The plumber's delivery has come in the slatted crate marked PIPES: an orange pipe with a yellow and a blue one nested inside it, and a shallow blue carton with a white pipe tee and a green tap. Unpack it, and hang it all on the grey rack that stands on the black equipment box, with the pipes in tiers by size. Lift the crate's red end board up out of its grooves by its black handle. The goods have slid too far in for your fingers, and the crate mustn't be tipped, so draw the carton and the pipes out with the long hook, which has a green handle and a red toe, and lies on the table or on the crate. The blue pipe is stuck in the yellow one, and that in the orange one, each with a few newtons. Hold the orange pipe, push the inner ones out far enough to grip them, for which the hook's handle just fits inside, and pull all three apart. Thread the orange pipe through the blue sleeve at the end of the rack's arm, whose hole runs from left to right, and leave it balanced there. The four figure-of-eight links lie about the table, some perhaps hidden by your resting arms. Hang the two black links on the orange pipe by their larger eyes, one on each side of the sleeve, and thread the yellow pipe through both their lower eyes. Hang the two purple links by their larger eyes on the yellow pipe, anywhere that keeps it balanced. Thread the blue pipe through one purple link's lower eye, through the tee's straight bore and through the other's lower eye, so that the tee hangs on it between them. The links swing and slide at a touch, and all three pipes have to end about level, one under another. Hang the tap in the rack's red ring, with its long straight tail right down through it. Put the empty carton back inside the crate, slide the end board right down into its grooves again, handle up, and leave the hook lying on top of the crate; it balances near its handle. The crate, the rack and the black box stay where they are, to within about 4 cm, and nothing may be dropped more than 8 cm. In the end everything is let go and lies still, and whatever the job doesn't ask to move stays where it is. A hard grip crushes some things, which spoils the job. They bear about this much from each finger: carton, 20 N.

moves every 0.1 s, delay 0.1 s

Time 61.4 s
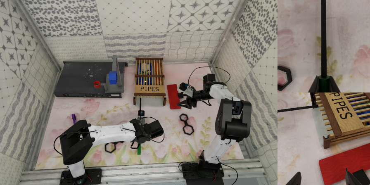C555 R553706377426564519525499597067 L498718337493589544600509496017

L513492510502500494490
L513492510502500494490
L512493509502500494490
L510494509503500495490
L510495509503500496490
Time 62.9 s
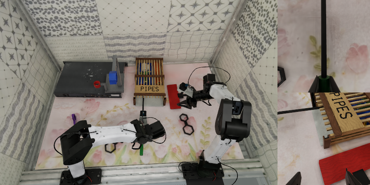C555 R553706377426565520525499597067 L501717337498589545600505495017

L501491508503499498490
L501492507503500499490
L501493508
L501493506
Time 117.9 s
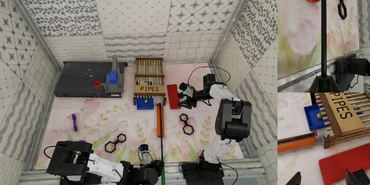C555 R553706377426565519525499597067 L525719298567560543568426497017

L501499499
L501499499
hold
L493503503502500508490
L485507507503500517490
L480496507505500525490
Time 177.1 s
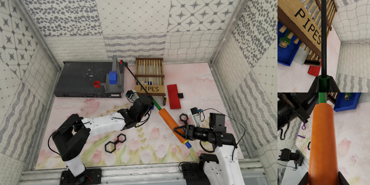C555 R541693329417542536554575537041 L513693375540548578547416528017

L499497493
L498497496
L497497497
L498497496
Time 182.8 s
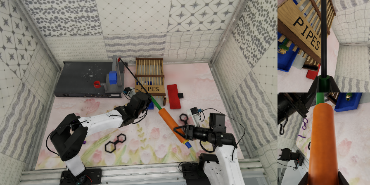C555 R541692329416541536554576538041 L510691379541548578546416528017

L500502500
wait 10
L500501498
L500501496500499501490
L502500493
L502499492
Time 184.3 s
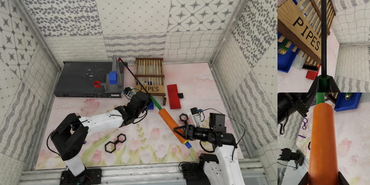C555 R541693329416542536554576537041 L510691379540548578546416528017

L504499489
L506499486
L505500487
L505499487
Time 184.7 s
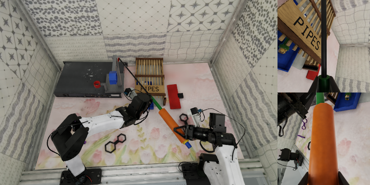C555 R541693329417542536554575537041 L511691377539547579546416528017

L504499488
L505499487
L506499485
L508499483498503499490
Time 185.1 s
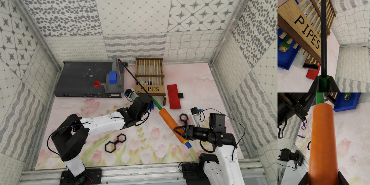C555 R541693329417542536554575537041 L511691377536547580546416528017

L509499484498504499490
L509499484498505499490
L509499485498505499490
L509499485498505499490
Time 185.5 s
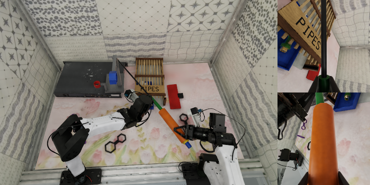C555 R541693329417542536554575537041 L510691377535547581546416529017

L509499485498505499490
L510500485497506499490
L509499486498506499490
L507499489498505499490
L504498492499504499490
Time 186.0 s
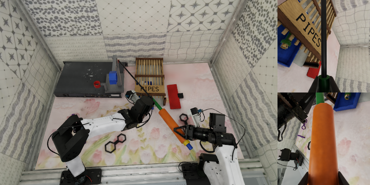C555 R541693329417542536554576537041 L512691374537548580546416529017

L502498495
L500497497
L499498499
R501500502
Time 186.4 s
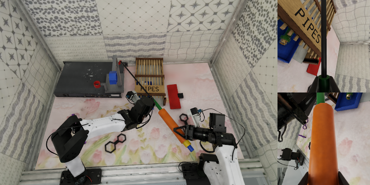C555 R540692329416541535553576537041 L513691373539548579546416529017

R501501502
R501501502
R502501502
R502501503
R502501502
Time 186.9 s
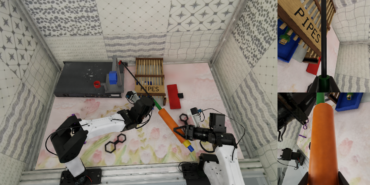C555 R540692329416541536553576538041 L513691373539548579546416528017

R501501502
R501501502
R501501502
R502501502
R502501501
hold
L499502504
L499503507500502499490
L495505516
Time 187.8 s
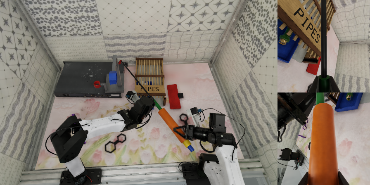C555 R540692329416541536553576538041 L513690373540548579546416528017

L490507525
L485506531
L482508532500497501490
R500503498 L480509533500494502490
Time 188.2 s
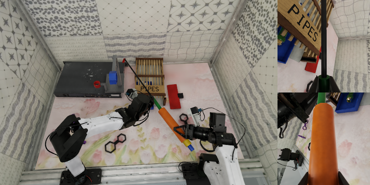C555 R541692330416541537554574540041 L512691376546547575546415525017

R500503498 L482509530500493502490
R500503498 L486508525501493502490
R500503498 L486508525501493503490
R500502498 L485507526501493503490
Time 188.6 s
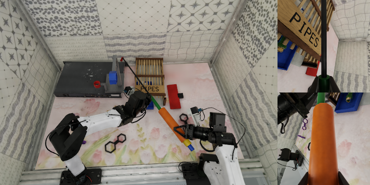C555 R541692330416541536554575539041 L511691379547548575546415526017

R500502498 L484507528501492502490
L483506529501492502490
L484506528501492502490
L485505527501492502490
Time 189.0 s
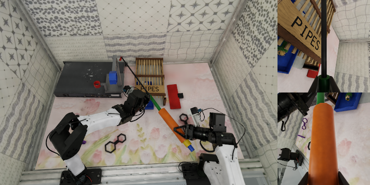C555 R541692329417542536554575538041 L509692381546548575546415526017

L487504525501492502490
R497498499 L490505522501493502490
R495496498502497503490 L491507519501494502490
R495495498502497503490 L491509518500493503490
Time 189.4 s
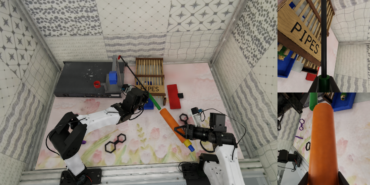C555 R542694330419544538557575534041 L508691383546547575545415526017

R496495499503497503490 L490509518500493503490
R496495499503497503490 L490510518500493503490
R496495499503497503490 L490509515500493503490
R497496499502498502490 L492506510500495503490
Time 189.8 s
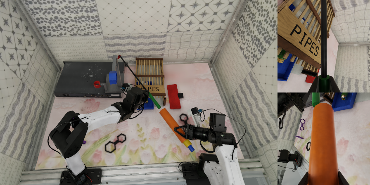C555 R541693330418543537556576535041 L507692386544547576545415527017

R498497500 L496501505501497501490
R499498500 L498499502
hold
hold
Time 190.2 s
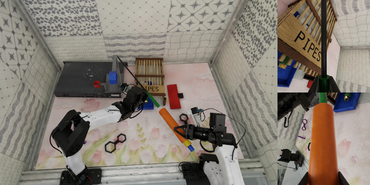C555 R541692330417541537554576537041 L505693387540548578546416528017

hold
hold
L497508496498506513490
L495516491497513526490
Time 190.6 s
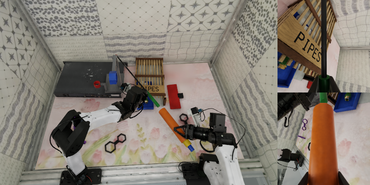C555 R541692329417541537554576537041 L505693388540548578546416528017

L494516489496519536490
L494515488495523541490
L493514487494525543490
L492516486494525545490
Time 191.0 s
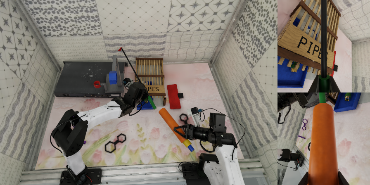C555 R541692329417541537554576537041 L505691388536558573571432519017

L490519484493525546490
L488519484492524546490
L487518484493524546490
L486515485494523546490
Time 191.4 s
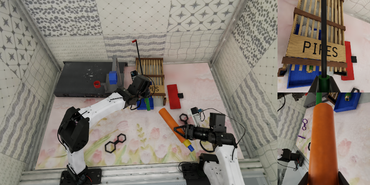C555 R541692329417541537554576537041 L505691389524573564595469500017

L489512486496524545490
L492510488497525544490
R499502495500498499490 L496511494499527541490
R497504489500495499490 L498512501501529538490
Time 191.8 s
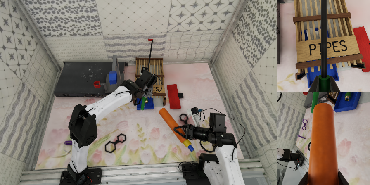C555 R541692329417541536554576537041 L507690390511578561597505477017

R503504480502495499490 L500514510503531534490
R508503473503496499490 L503515516505533531490
R509505486509495493490 L505516523506534527490
R504506499515490487490 L505517529507534524490
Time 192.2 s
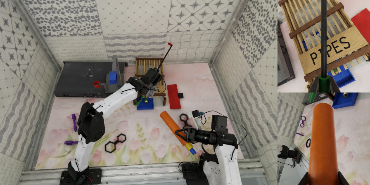C555 R543695326418544537556573538041 L510693394507578562583530453017

R483500519524481483490 L506516535507533520490
R471498537529479480490 L509515536507533517490
R463502541529475479490 L510518528505526512490
R464509544526477479490 L510522519503520508490
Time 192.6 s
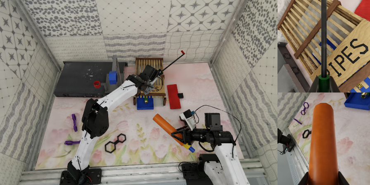C555 R535696325415548523549555567041 L509699406509575565558549435017

R466510545525478479490 L508525507500512504490
R465504547528476480490 L507526500498506501490
R468499544527479484490 L505526495497503500490
R471496540525481487490 L502529492496502500490
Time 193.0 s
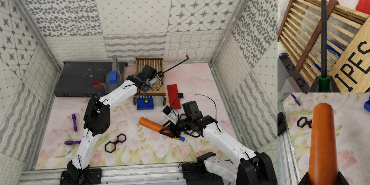C555 R522703333421561505534538586041 L510703410513573567548555431017

R484496529519489492490 L502525492495502500490
R494497519513495494490 L502519493495501500490
R501498512509499497490 L503511494496501499490
R502497510507501497490 L503510494497501499490
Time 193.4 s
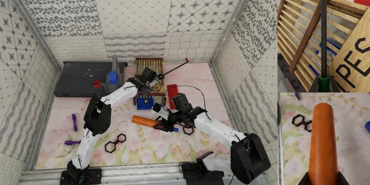C555 R516703338424565503524522595041 L510707409512574566546554430017

R501497509506501498490 L503509494497501499490
R501496509505501498490 L502510494496501499490
R501496508504501499490 L502510493496501500490
R500496507503501500490 L501509494496500500490
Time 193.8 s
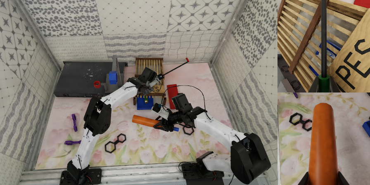C555 R516703339426566506524519595041 L511707409513574566546554430017

R500497504 L500509495497500500490
R500499502 L499508496
L498505497
L499504497
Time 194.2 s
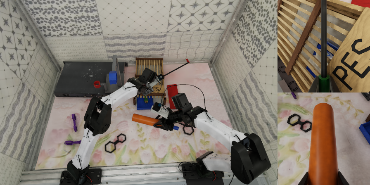C555 R516702340426566507524517595041 L511709409514575565546553429017

L499504497
L498504497
L498504498
L498504498498499501524
L499504497498500501524
L499504497499500501520
L499504497
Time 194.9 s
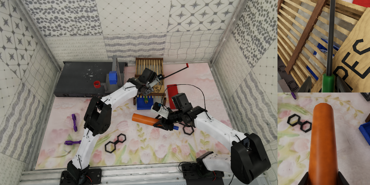C555 R516702340426566507524517595041 L511709409513575565548553430039

L498504497
L497504497
L497504497498501502500
L497504497498501502500
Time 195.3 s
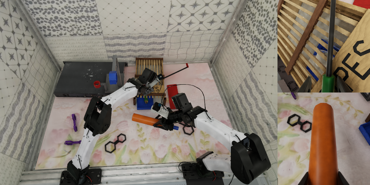C555 R516702340426566507525517595041 L511708409514574566548553430039

L497504497498501502500
L498504496498501502500
L498504496498501502500
L498504496498501502500
L498504497498501502500
L498504497498501502500
L495497491497501503500
L493490485496501504500
L492475479497503503500
L492461475499504502500
L489452462501512500506
L488442454504518496506
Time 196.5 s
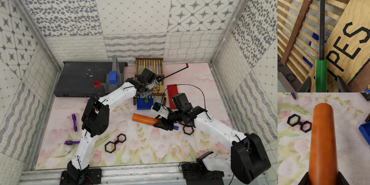C555 R516702340426566507525517595041 L506709400511581557541549423042

L482438445506524494509
L482434446508526492506
L482439445508527491510
L481447446507528492507
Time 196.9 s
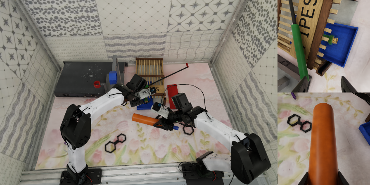C555 R516702340426566507525517595041 L495699376522585548521544413053

R500499501 L480453444506530493509
R500499503501501500490 L480454441506532493506
R491499507501502500490 L474459449509535490508
R482499511501503500490 L467463457512538487505
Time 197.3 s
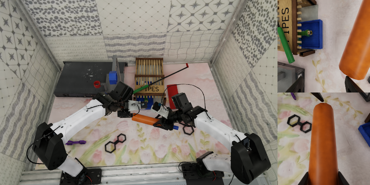C555 R516701341425566508525517595041 L486691354538585537495542410064

R470500516 L456478481516536485500
R463502519501503499490 L452488499520534484500
R461503520501503499490 L452499514517522487500
R461503520501503498490 L456501522515513490500
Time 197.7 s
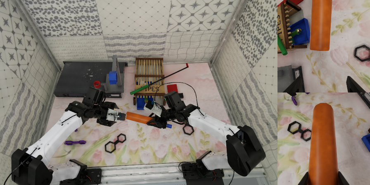C555 R504701343424565506523518596041 L464694348553579531480547414067

R461503520501503498490 L479491519514510491500
R460503519502503498490 L496485514513509493500
R465504517502503498490 L509483510511508495500
R470505515502503498490 L509483509510506496500
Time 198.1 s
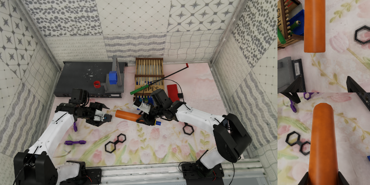C555 R491701347425566504522519596041 L457696350558575532477552418067

R483504512502503498490 L507484511509503496500
R493504509502503498490 L506484511508502497500
R499504507502503498490 L505485511507501497500
R500504506502503498490 L504487509506501498500
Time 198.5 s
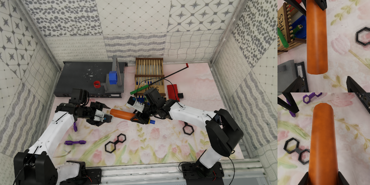C555 R487701348425566505522519596041 L458695350560573532476555420067

R500504505502503498490 L503488508505500498500
R500504505502502498490 L502491506504500499500
R499504504 L500495503
R499503503 L500497501
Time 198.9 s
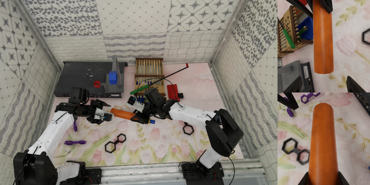C555 R487702349425566506524518595041 L459693352561571535476559423067

R499502502
hold
hold
hold
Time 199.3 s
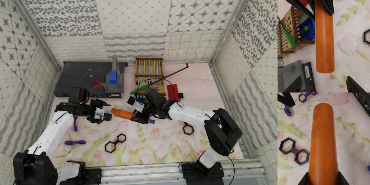C555 R487703350426567507525517595041 L459692353561571535476559423067

hold
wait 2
L503504506501498500500
L507508513503497500500
L511515516502498500494
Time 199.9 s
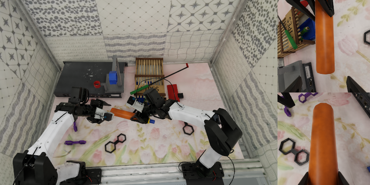C555 R487703350426567508525517595041 L460691353562569537477561424067

L511523516501497500494
L508529513498497501500
L506529510497497502500
L504525508498498502500
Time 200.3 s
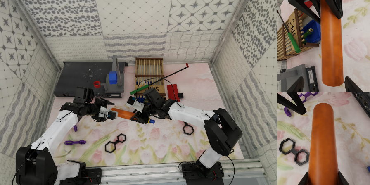C555 R487703350426567508525517595041 L464694357563568538478562425061

L503523506498498503500
L502524503497498503500
L501522503497498503500
L501523502497498503500
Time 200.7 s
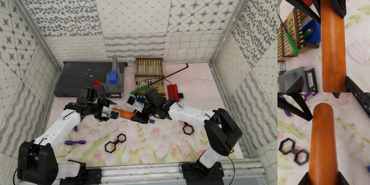C555 R487703350426567508525516595041 L466697358563568537478562425061

R500498498 L501523502497499503500
R500498498 L502523501497499503500
R499497498 L500520502497499503500
R499497498 L498518502498498503500
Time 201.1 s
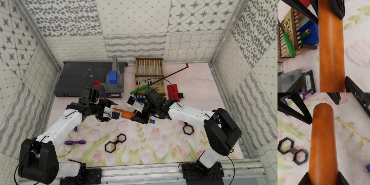C555 R487703350427568508526516595041 L468699358563569536477561424061

R499497498 L497516502498498503500
R499497498 L497515502499498503500
R499497498 L497515502499499502500
R499497498 L497515502
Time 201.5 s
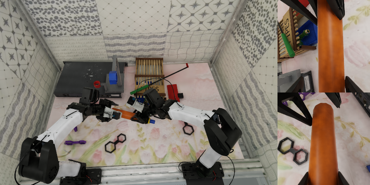C555 R487703350427568508525516595041 L468700358563569536477560423061

R499498499 L497512502
L497507502
R501499502 L498503500
R502500502 L499502499
